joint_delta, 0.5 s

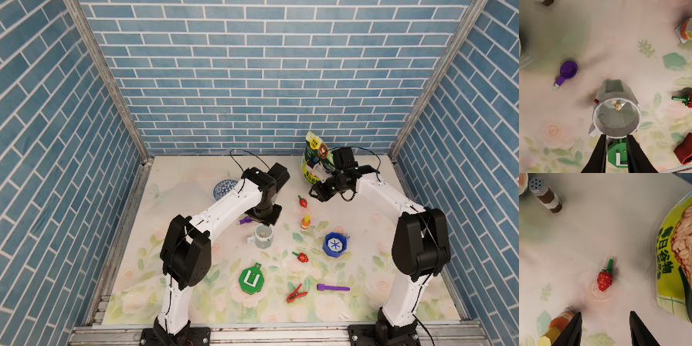R joints 13 109 87 -39 -16 -23, 448 -151 127, 38 38 -84, 65 -76 -4, 43. L joints -40 116 106 -73 -1 -14, 321 40 134, 10 -7 -99, -43 -90 2, 20. Camera -112 71 916, 63 -2 -77, -2 -100 1

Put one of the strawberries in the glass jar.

R579692718320659703499 L499491504505506493499
